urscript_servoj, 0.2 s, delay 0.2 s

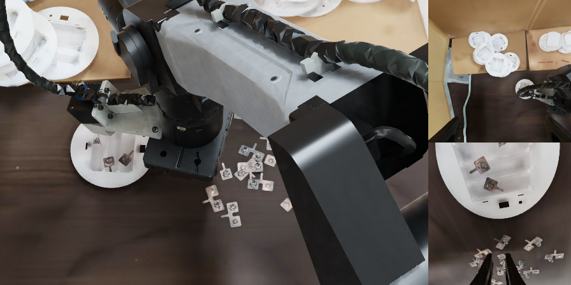R joints 32 103 65 -53 0 -44, 256 11 38, -3 -1 -100, 97 -24 -2, 16. L joints 12 77 99 -83 5 12, 279 197 324, 50 2 -87, 0 -100 -3, 93. Camera -1 -1 712, 38 -1 -93, 0 -100 1
servoj([0.5611, 1.8008, 1.1301, -0.9274, -0.0066, -0.7714]) # right
rq_move(210) # right
servoj([0.2166, 1.3361, 1.7246, -1.4426, 0.0866, 0.2066]) # left
rq_move(0) # left

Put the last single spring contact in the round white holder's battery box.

servoj([0.4723, 1.7042, 1.0181, -0.8940, -0.0001, -1.3326]) # right
rq_move(212) # right
